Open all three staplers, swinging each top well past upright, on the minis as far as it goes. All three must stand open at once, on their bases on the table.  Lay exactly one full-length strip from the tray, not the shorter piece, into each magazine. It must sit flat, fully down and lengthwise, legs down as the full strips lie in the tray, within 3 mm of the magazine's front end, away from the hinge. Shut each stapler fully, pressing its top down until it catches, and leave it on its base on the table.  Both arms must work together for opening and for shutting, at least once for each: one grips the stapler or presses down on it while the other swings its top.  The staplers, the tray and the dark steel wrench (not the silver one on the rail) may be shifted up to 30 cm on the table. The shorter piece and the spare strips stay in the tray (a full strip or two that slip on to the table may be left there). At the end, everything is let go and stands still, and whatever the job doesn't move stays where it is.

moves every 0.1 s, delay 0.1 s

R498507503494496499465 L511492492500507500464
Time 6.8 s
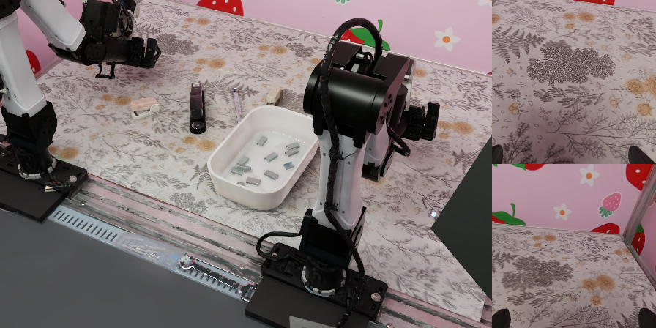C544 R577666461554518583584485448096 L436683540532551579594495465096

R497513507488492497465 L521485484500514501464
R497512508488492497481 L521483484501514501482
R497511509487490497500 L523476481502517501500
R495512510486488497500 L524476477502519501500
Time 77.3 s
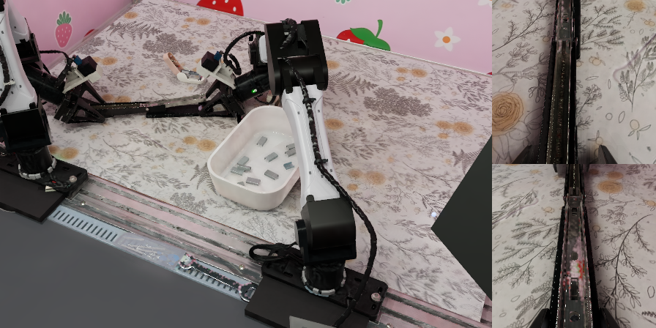C544 R473699499412546495494499600038 L420698497581558503504500400050

R499502498 L501498500
R499502498 L501498501
R499502498 L500498502
R499501498 L500499502
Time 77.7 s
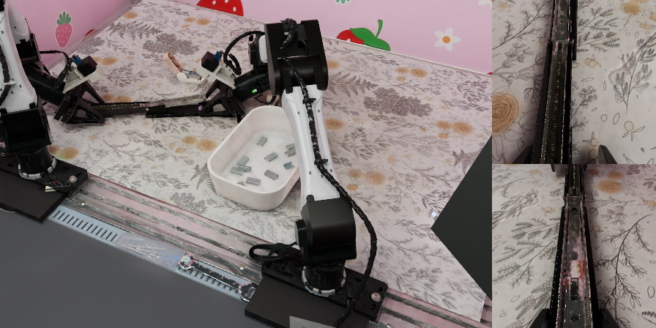C544 R473699499412546495494499600038 L420698496582558502504498400050

R499501498 L500499502
R499501498
R498501498
R499501498
R499502498
R498502498
R498502498
R499501498500499499521 L499492502506499501500
R499502498500499499521 L497485504511499503500
R502495499500499499519 L496475504518500505500
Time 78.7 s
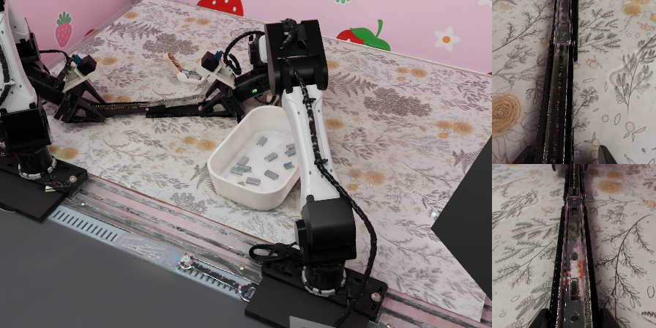C544 R473699499412546495494499600048 L420697497582558504504500400050

R505489499 L497469501521500506500
R513475502502500500500 L503463510513500510500
R520461506504501500500 L509460521503500515500
R526449517510506502500 L519461535492496517500
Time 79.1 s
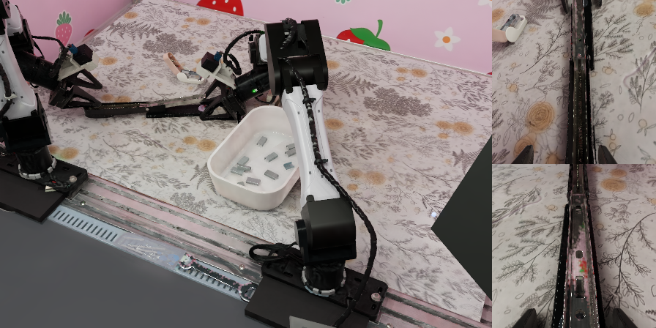C544 R474699498412548494493500600057 L420685500577561516502523403050

R532438529518510503500 L523464543485490519500
R524439528518509504500 L513482529485487515500
R522432530520509504500 L511491523484483513500
R522430529520510504500 L512496520484481512500
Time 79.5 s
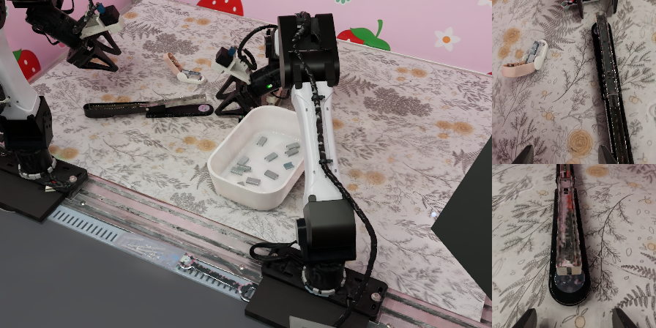C544 R484696501415552503502497600057 L430673511569571511499517401050

R526430526518511503500 L521490525486483512500
R520436523516509504500 L514490523492486510500
R526436521514510503500 L514493522492484509500
R530438515511512502500 L517496520490483510500
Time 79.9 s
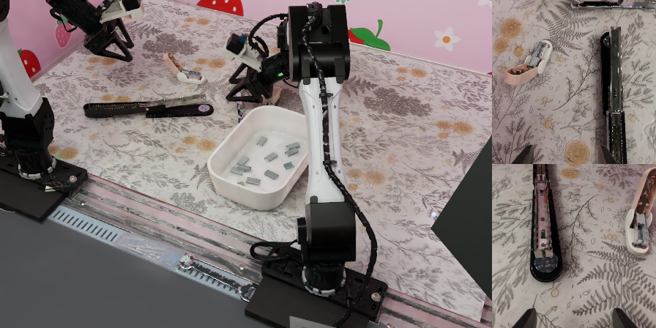C544 R491689505417554515511490599057 L437670516562578506508502400050

R534437511509513501500 L525495523490484510500
R539434510508515500500 L532494523491483509490
R541434509508516499500 L533496522491480509490
R537438506507514499500 L530498519492481509494
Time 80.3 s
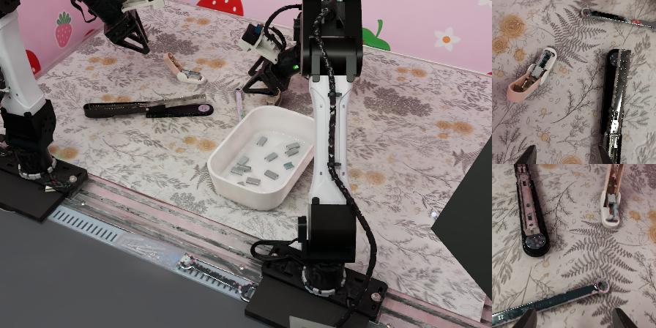C544 R502684506423558525525491596057 L447669520556583502518490402043

R535442502506514499487 L532499518493480509500
R534445499505514500487 L534499517494480509500
R535446495504514500492 L538499516495479509500
R535445495504515500500 L541500513496479509500
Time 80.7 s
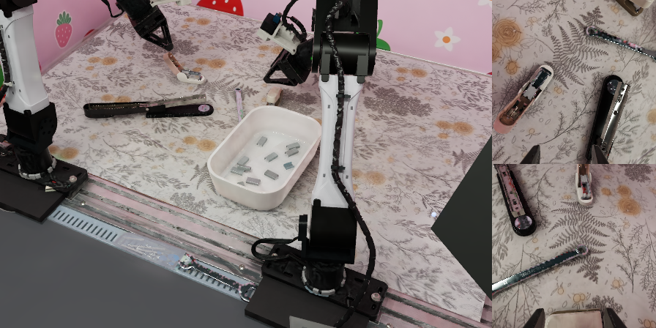C544 R513679504431564534539493592045 L459670522550587498531480407040

R535445494505515499500 L540501511497479508500
R533447492504514499500 L539501510498479508500
R522451495506510500500 L526499511500482506500
R522453494506510501500 L526499509501482505500
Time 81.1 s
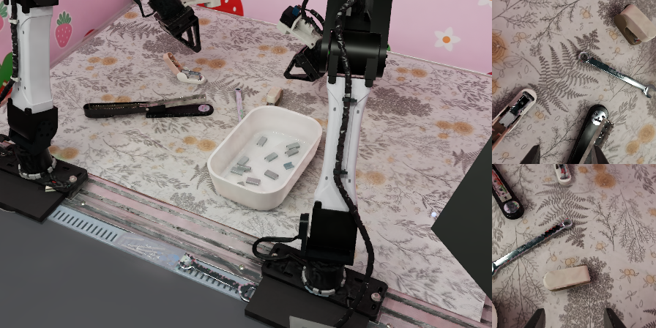C544 R525674501440569541553495585045 L473672521543590496545475414040

R524455490505511501500 L530500505502482505500
R529453487505513500500 L538501505502481505500
R523452493507510500500 L531500506503485504500
R522452490508511500500 L530502504504484504500
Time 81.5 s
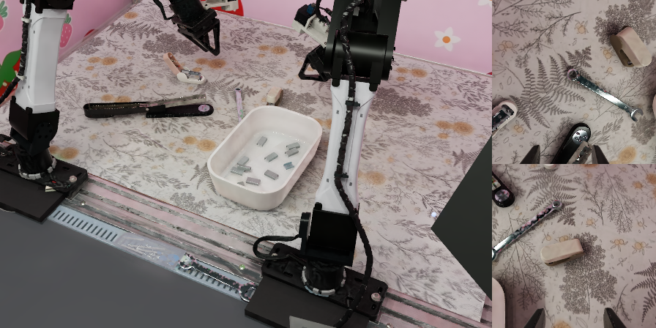C544 R533672497447573544563498578045 L483674518539592497556474421040

R523455486507512500500 L530503503504482505500
R529456480506514500500 L537505501505479506500
R523456489508510500500 L529503503506484505500
R521458485508509501500 L526505500507482505500
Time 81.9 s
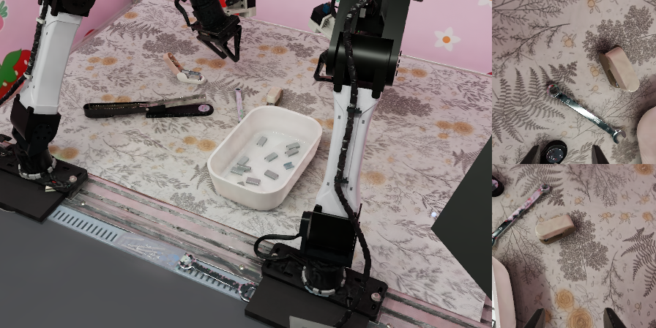C544 R541669490455576548573500569045 L493677514534594499566476428040

R519463479507509502500 L524506500508480506500
R520465472506510503500 L528507501509478506500
R521464472508510503500 L531511496511477506500
R516465477510508502500 L529512493512476506500
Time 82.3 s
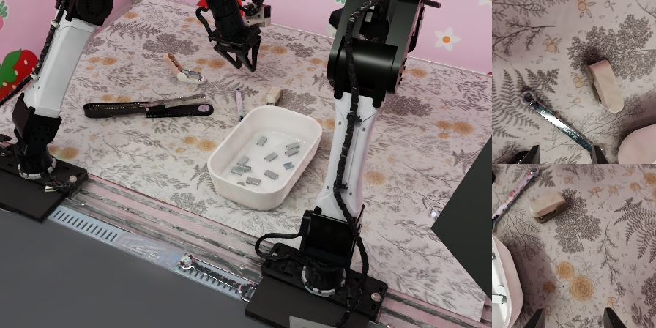C544 R548668482460578549580503560045 L501680510527596504576481438040

R509467483510505502500 L522509497512477506500
R504468490510503502500 L518506503514478504500
R502468495511501502500 L514503505514480503500
R501468497511501502500 L510502508514482502500
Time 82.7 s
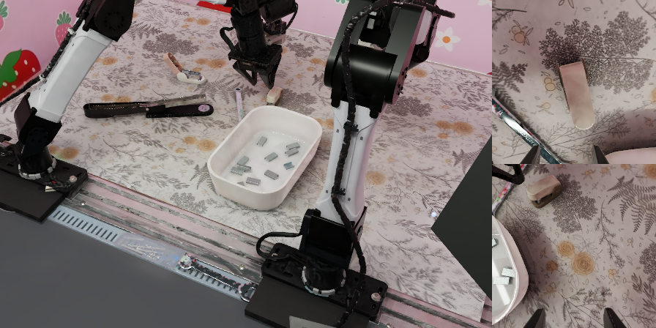C544 R552668474463578551584505554045 L509686502519597512585489449040

R501468498511500502500 L509500508514485501500
R499467500512500502500 L508499509513487501500
R498466502512499501500 L508498509512489500500
R497466504512498501500 L509497508512490500500
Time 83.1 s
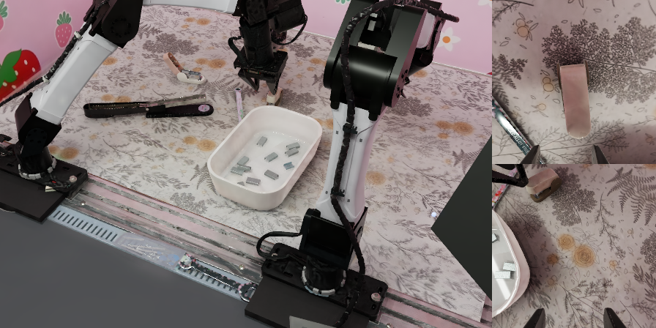C544 R553669471464579550585506552045 L511688501514597519591495458040

R497465506513498501500 L508497508512491500500
R497466507513498501500 L508497507512491500500
R497465507513498501500 L507497507512492499500
R496468507512498501500 L506496509511493499500
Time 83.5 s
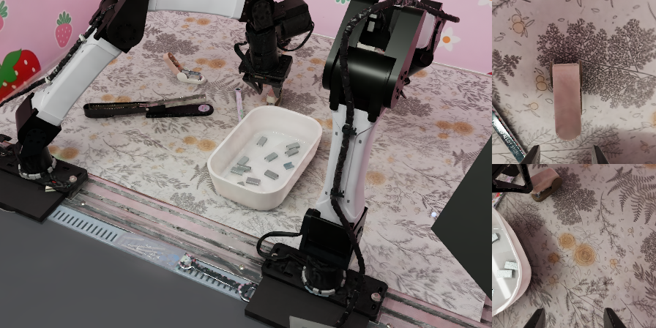C544 R553667471464578551586505551045 L512689499512597522593497462040

R496475507510498501500 L504495512510494499500
R498485507507498501500 L504495513509495499500
R500492506504499501500 L504494513509496499500
R501495505 L504493512509496499500
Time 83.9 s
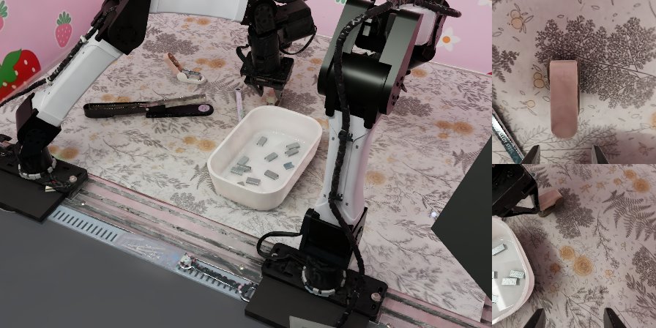C544 R552661472463573557585502553045 L512690498512596524593497464040

R501497503 L504493512509497499500
R501500502 L503494511508497499500
R501502500 L502496509507498499500
R501502500 L502498506505499499500
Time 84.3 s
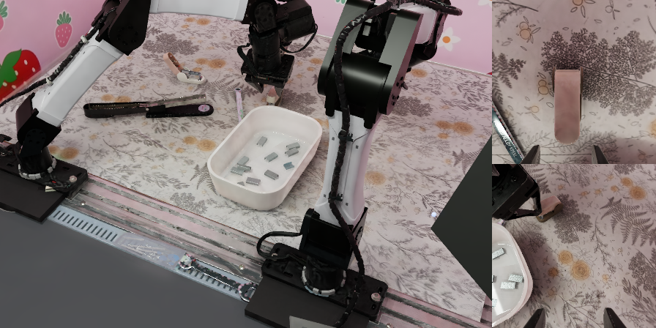C544 R552660473463572559585501553045 L513688501511595528594499466040

R501502500 L502499503503499499500
R501502500
R500502500
R500503500
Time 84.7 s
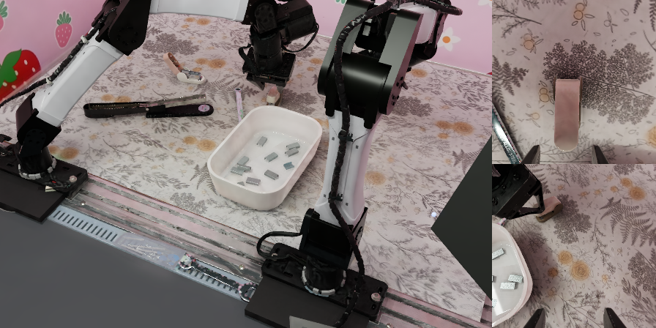C544 R552660473463572559585500553045 L514688502512594532595499468040

R500503500 L499501499
R500503499 L498501499
R500503500 L498501499
R500503500 L498501499
R500503500
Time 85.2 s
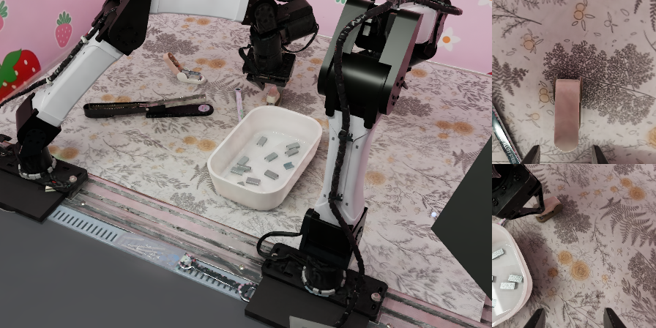C544 R552660473463572559585500553045 L513688502512594532595499468040

R500502500
R500502500
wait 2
L501506502499501500500
L502510505
L503513506499502500500
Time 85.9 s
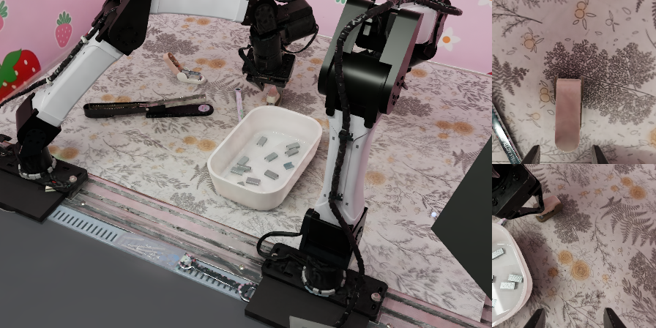C544 R552660473463572558585501553045 L513688502512594532595499468040

L503516506
L502518507
L502517507499502500500
L503515507
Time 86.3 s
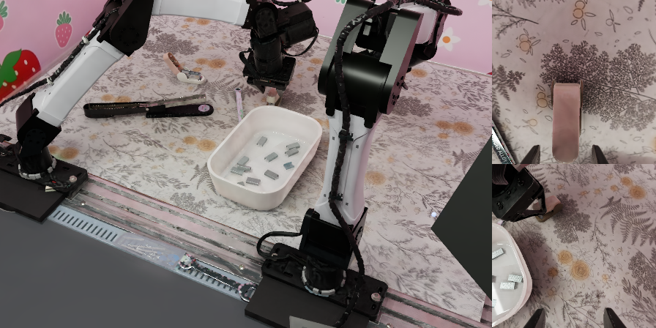C544 R552660473463572558585501553045 L514691503512594532594500467040

L503514506
L504514506
L503514505499502500500
L502512505
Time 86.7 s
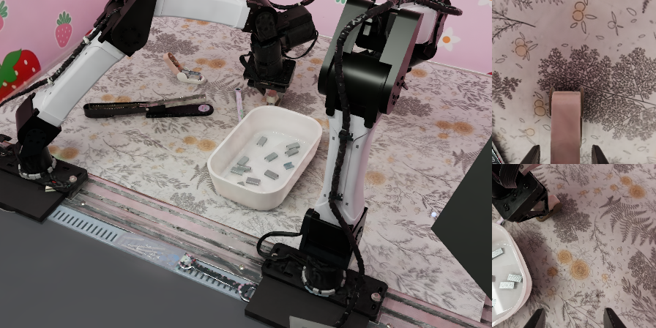C544 R553660473463572558585501553045 L514693504512594533594499466040

L502509504
L501507503
L501507503
L501507503
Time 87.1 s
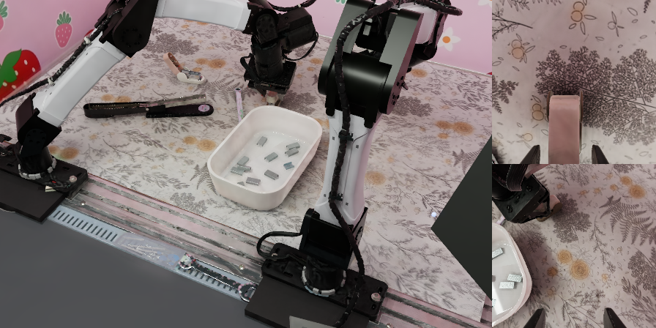C544 R553660473463572558585501553045 L514694504513594533594499466040

L501507503
L500506502
L501503501
hold
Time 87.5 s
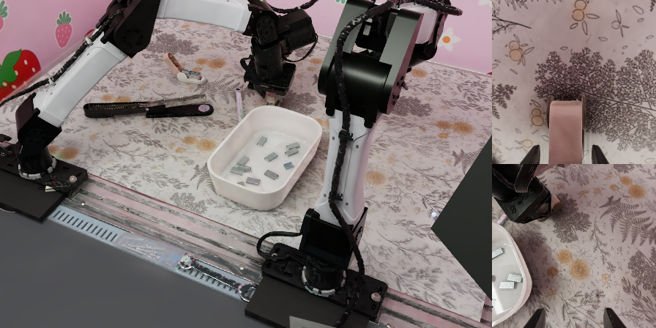C544 R553660473463572558585501553045 L514696505512594532594499465040

hold
L501500500500501500472
L501500500500500500472
L501500500500500500486
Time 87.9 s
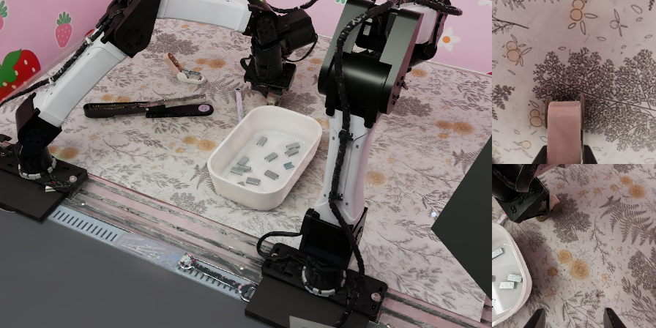C544 R553660473463572558585501553045 L514696505513594531593499465024

L500500500500500500490
L500500500500500500490
L500500500500500500490
L501493500500500498490
L502486501501500497490
L505483500500507498490
L508481500499514498490
L510481499499521499490
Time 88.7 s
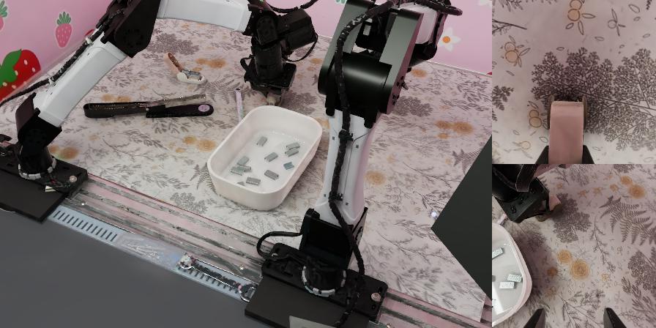C544 R553660473463572558585501553045 L515696505513594530592499462022

L510482499499524500490
L509484498499526501490
L510485498499528501490
L509489497499528502490
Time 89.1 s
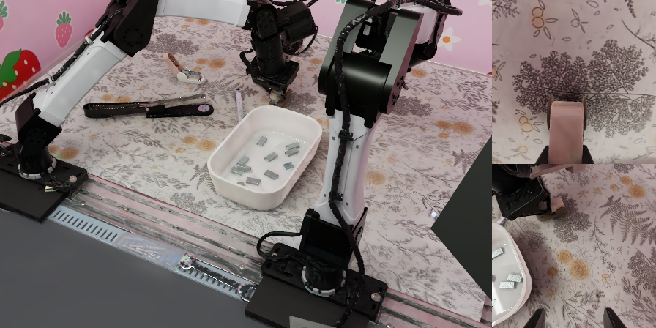C544 R553660473463572558585501553045 L518693505520595524580499440022

L508492497499528502490
L506495496498529502490
L506495495498529501490
L507494496499529500490
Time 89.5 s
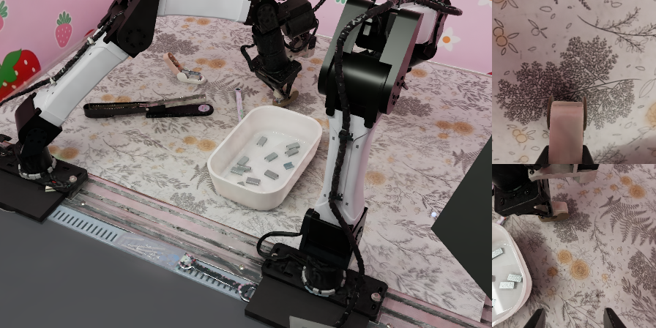C544 R553660473463572558585501553045 L521693504522596517564499423022

L508492496500529499490
L509492496500529499490
L509492496500529498490
L508492496500529498490
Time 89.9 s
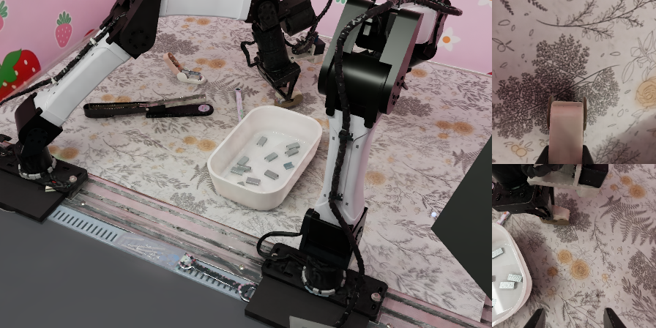C544 R553660473463572558585501553045 L523693503525596510540498409022

L507492496500529497490
L507492496501529497490
L507492496501529496490
L508492495501529495490
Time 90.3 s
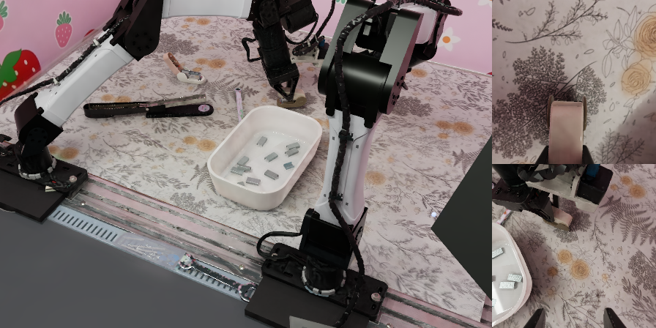C544 R553660473463572558585501553045 L525693502528596503514498401022

L508492495501529494490
L508492495501528494490
L508491495501528493490
L508494494501528493490
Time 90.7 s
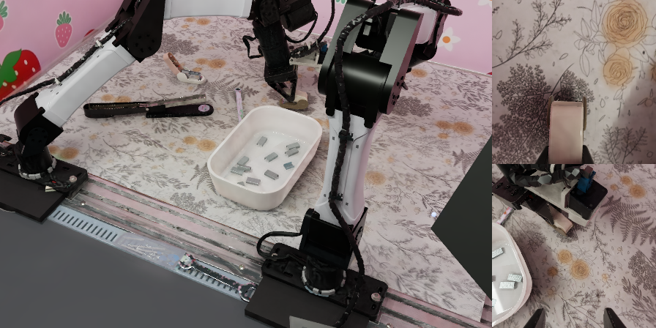C544 R553660473463572558585501553045 L527693501531595495485499401022

L506497494500527494490
L505500494500519496490
L503501495499512497490
L501501495498507498490
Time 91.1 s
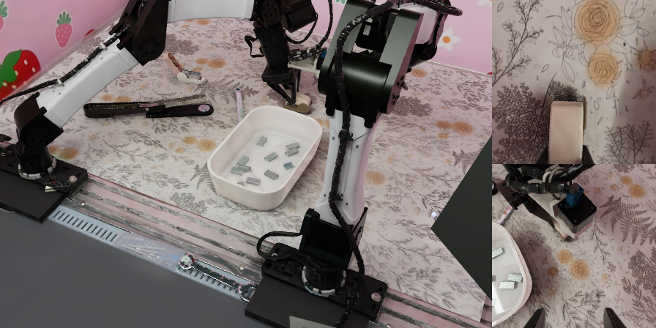C544 R553660473463572558585501553045 L528695500531594489466501406022

L501499496498504498490
L501501497498502499490
L500504497
L500503497
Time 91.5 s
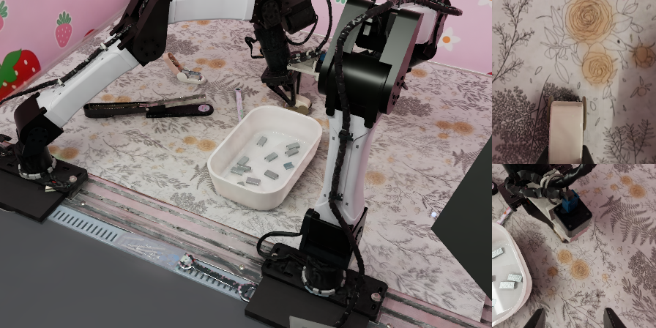C544 R553660473463572558585501553045 L528696499531594488463501407022

L501501497
L500501497
L500501497
L500501497
L500501497
L500501497
L500501497
L500501497498501500518
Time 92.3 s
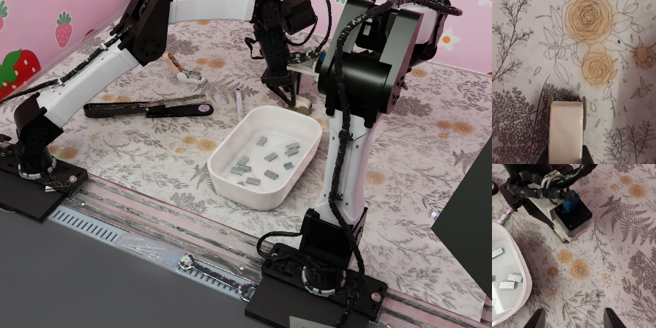C544 R553660473463572558585501553045 L528696499532594487463500407022

L500501497498501500518
L500501497499501500513
L500499497
L500498498
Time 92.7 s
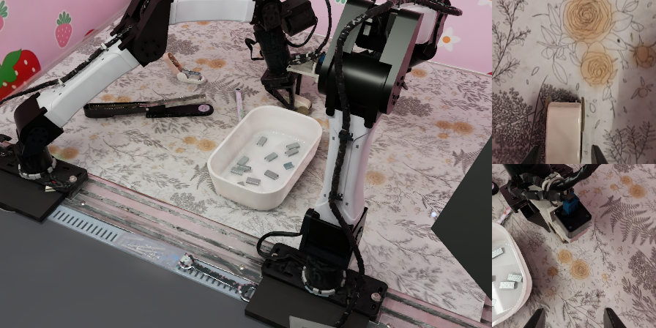C544 R553660473463572558585501553045 L528697499531594487462499407039

L501497498
L501496499
L501496499
L501496500
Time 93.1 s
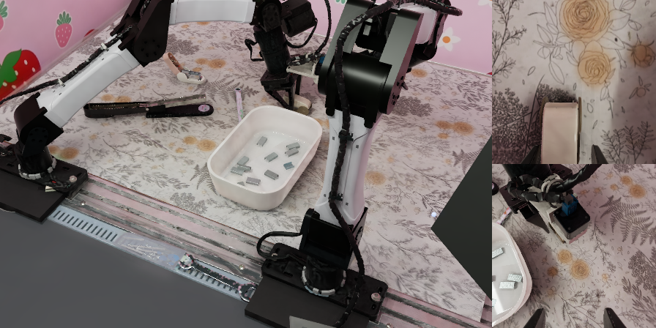C544 R553660473463572558585501553045 L528697499531594486462499408039

L501497500
L501497500
L501497500
L501497500
L501497500
L501497500
L501497500
L501497500
L501497501
L500497501
L500497501
L501497500
L501498500
L501498500
L500498501
hold
L501492500500500499500
L502485500501500498500
L502471501502499495500
L501459502503498492500
L500463502502498493500
R494505509501494501500 L496461508501494490500
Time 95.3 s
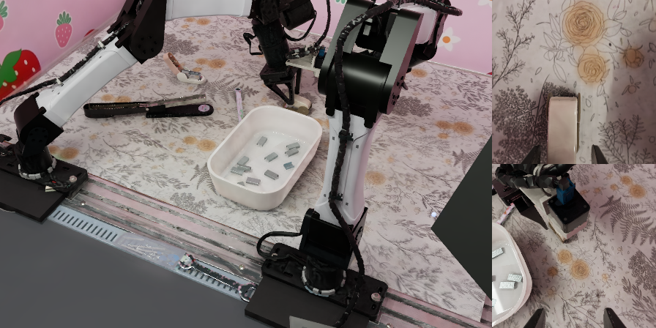C544 R553660473463572558585501553045 L528690499534593487462501408039

R488510519501488502500 L490465515499491488500
R486511523502486502500 L485473517498489490500
R479508529505483503500 L488475523496489486500
R475506530508480503500 L492480523495491482500
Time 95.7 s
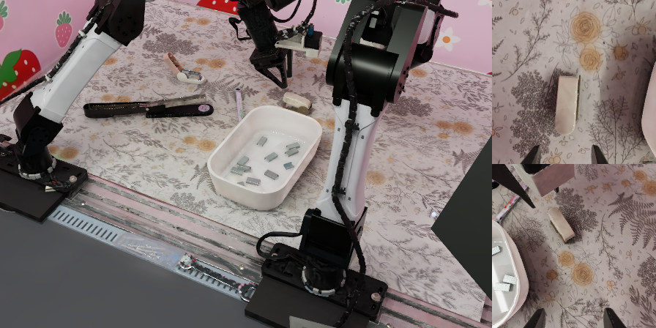C544 R551667477457573553581504559045 L523681501541590489468503405039

R476503529508482504500 L493488516494493483500
R474507528508481504500 L494492513493495482500
R473509527508481505500 L496491511493497480500
R473508526509482505500 L497490509493498480500
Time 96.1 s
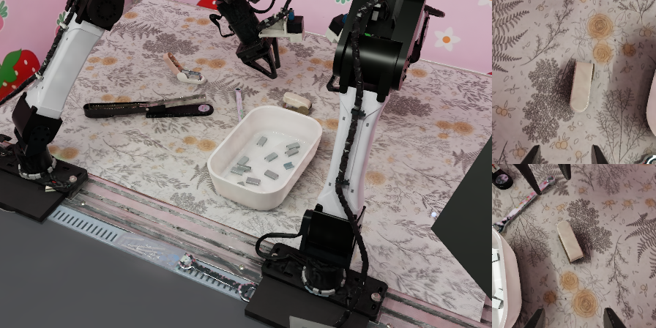C544 R545673485447571547569504572045 L517679506552584486475499403039

R471512524508481506500 L500492508494500478500
R469514523508481507500 L503494505495501477500
R471511522508483507500 L505497502495503478500
R471512517507484507500 L512504498496506477508
